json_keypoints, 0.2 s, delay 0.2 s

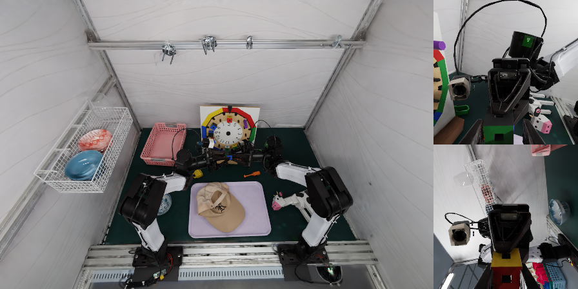R 347 -11 242, 0 100 0, -26 0 -97, 26. L 341 15 247, 20 -98 10, -96 -17 24, 35. Camera -121 64 881, 64 -1 -77, -2 -100 0
{"right": {"points": [346.7, -131.2, 242.7, 352.7, -11.1, 264.3, 340.9, -11.2, 220.3]}, "left": {"points": [317.4, 132.2, 234.6, 314.5, 10.6, 253.5, 367.5, 19.9, 240.3]}}

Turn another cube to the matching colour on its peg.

{"right": {"points": [346.9, -131.2, 242.5, 351.4, -11.1, 259.2, 342.3, -11.2, 225.1]}, "left": {"points": [320.2, 126.7, 227.7, 317.9, 4.8, 244.9, 370.1, 14.1, 230.5]}}
